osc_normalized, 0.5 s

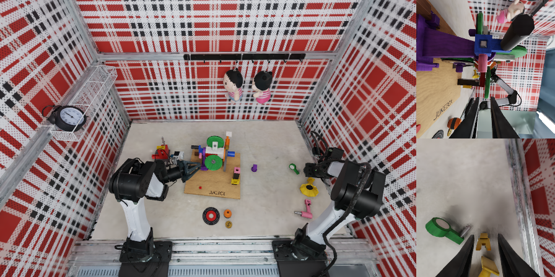R 355 -475 34, 49 -7 -87, -12 -99 1, 41. L 329 103 136, 37 -93 -1, 5 0 100, 21. Camera -126 56 880, 64 0 -77, -1 -100 0

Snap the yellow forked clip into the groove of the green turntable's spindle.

[0.001, 0.001, 0.000, 0.000, 0.000, 0.000, 0.10, 0.000, 0.000, 0.000, 0.000, 0.000, 0.000, 0.57]
